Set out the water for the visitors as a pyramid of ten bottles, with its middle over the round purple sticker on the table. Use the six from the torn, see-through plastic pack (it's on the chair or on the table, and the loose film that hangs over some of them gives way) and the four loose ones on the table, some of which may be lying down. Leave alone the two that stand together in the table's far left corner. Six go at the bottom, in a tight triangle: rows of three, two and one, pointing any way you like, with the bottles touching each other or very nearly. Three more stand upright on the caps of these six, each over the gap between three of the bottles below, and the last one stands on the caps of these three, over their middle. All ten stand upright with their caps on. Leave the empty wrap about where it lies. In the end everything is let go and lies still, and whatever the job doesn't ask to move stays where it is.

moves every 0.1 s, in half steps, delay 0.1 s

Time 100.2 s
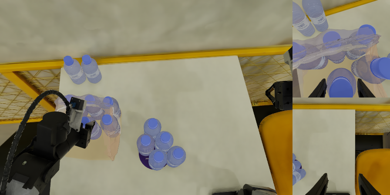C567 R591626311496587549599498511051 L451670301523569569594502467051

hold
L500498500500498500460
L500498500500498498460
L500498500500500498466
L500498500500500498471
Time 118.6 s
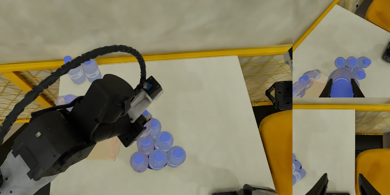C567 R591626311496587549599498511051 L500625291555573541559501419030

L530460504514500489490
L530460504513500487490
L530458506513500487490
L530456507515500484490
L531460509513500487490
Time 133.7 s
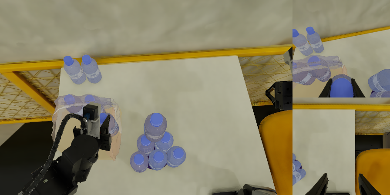C567 R591626311496587549599498511051 L468655299520541589597502477031

L485404452505492493490
L497392462508490490490
L502394465506490492490
L511402469505490493490
L514410472503488495490
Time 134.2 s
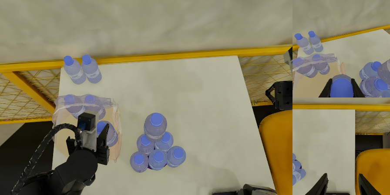C567 R591626311496587549599498511051 L471640289523543588596502474031

L521420473503488495490
L524424472505488495490
L528428471505488495490
L531430473505486495490
L533434472507486494490
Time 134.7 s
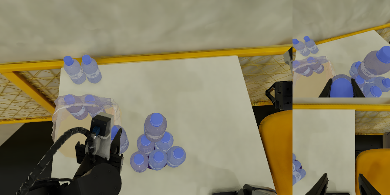C567 R591626311496587549599498511051 L482627282525545586596503471031

L535440472507486496490
L537448473507486496490
L539454475507486496490
L542462476509488496490
L542466476509488496490
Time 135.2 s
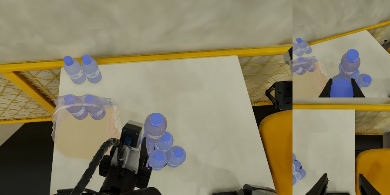C567 R591626311496587549599498511051 L497620275526547584595503469031

L545470480511490495490
L547470483511490495490
L523472493511490495490
L521474503513490495490
L517476511514490497490
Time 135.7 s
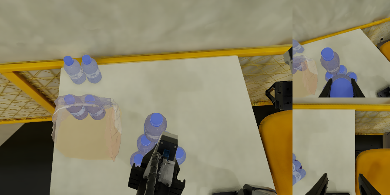C567 R591626311496587549599498511051 L511621270527548583595503468031

L523476511514492497490
L512474510513492495490
L502478518513492495490
L495474524513492493490
L496476526513492493490
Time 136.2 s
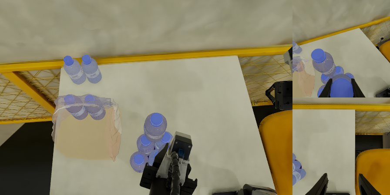C567 R591626311496587549599498511051 L516622271526549583595504468031

L496482528513492495490
L494488528512492497490
L496492526512494497490
L496494526510494498490
L497494521510496498490
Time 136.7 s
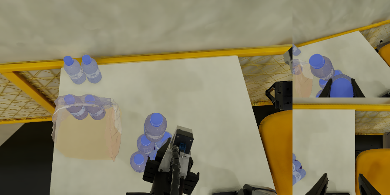C567 R591626311496587549599498511051 L518622274526547584595503469031

L493490516508496498490
L494488512508496498490
L492486508507496496490
L492486508507494496490
L490486508507494496490
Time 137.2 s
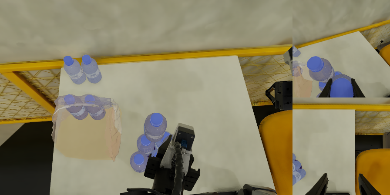C567 R591626311496587549599498511051 L518623275526546585595503469031

L490488508507494496490
L489488507508494498490
L489486507506494499490
L487484507506496499490
L489484505505496497490
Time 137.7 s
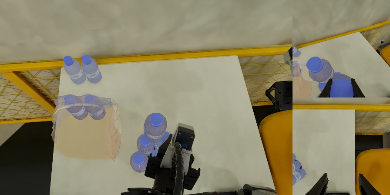C567 R591626311496587549599498511051 L518623276526545586595504469031

L492486502
L494490499
L494492499
L496494499
L498496498
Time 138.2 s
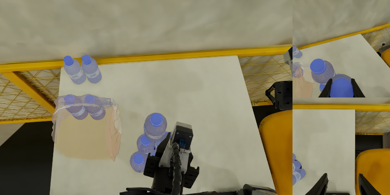C567 R591626311496587549599498511051 L517621277525543587596503471031

hold
L502504500
L502504500
L502504498
L502504500
L502502500
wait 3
L502506502
L503512505
L505524511
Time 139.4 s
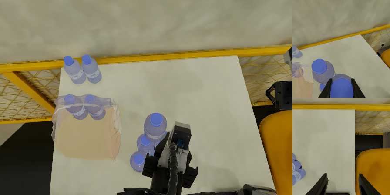C567 R591626311496587549599498511051 L517621277525542587596503471031

L504526516498502500490
L503520514
L504512509
L505508503497504495490
L504510501497504495490
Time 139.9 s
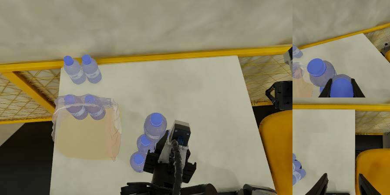C567 R591626311496587549599498511051 L517627279523542588596505472031

L505514503495504497490
L505516503495504497490
L507514503495504497490
L504508501497504497490
L504502499497504497490
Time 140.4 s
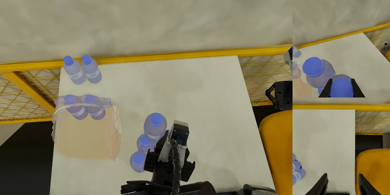C567 R591626311497587549599498511051 L517629280523543587596505472031

L504502499497504497490
hold
hold
hold
hold
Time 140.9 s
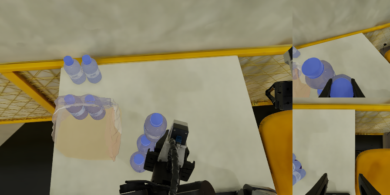C567 R591626311497587549599498511051 L517629280524542587596504471031

hold
hold
hold
hold
hold
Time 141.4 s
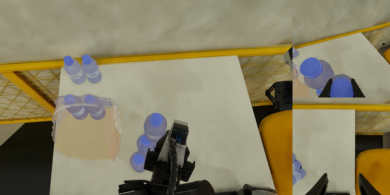C567 R591626311497587549599498511051 L518630280526543587596503470031

L500502500498500502522
L500502500498500502522
L500502500498500502520
L498506498
L500508500
L500508500
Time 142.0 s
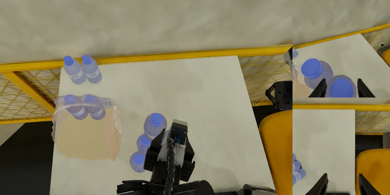C567 R591626311497587549599498511051 L518628280526542587596501470051

L497500495
L495494489499500506500
L496478480
L496464472
L477460479501502504500
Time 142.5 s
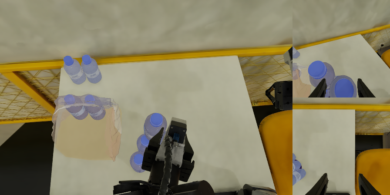C567 R591626311497587549599498511051 L517623279526542587596500471051

L460468485504502507500
L434498497502500510500
L416510501504502509500
L409530506502502510500
L417536513501502506500
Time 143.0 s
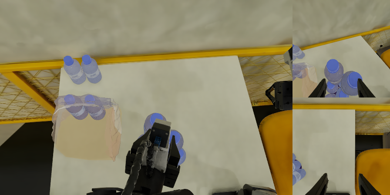C567 R591626311497587549599498511051 L506618277527541587595501470051

L430542516
L440548516500506502500
L444552517500508502500
L449552518500508502500
L453552519498508500500
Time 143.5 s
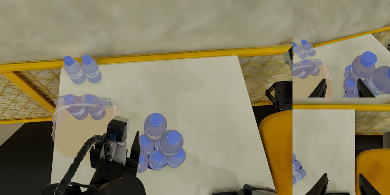C567 R591626311497587549599498511051 L487626281524541588596503473051

L455554520498508500500
L457558520498510500500
L457560520498510500500
L459558519500512500500
L464556521500512500500
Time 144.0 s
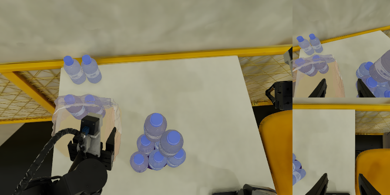C567 R591626311497587549599498511051 L472636286521542588597503475051

L466558524500512500500
L469558525500514500500
L469558527500514500500
L472558529502516500500
L476556532502518498500
